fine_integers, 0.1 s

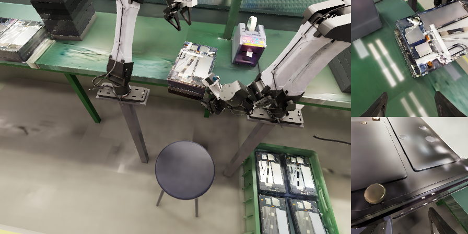R 27 -35 17, 48 70 -53, 86 -50 11, 57. L 310 102 150, -38 -53 -76, -83 55 3, 68. Camera -482 10 603, 55 9 -83, 17 -99 1
2747,-3480,1681,-20862,-12767,-12343,5725,30965,10211,14991,11783,-21685,3998,6823

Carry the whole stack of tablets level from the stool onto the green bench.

4665,-3042,2198,-20975,-12217,-12847,5678,30812,10189,14922,11763,-21589,3955,6846
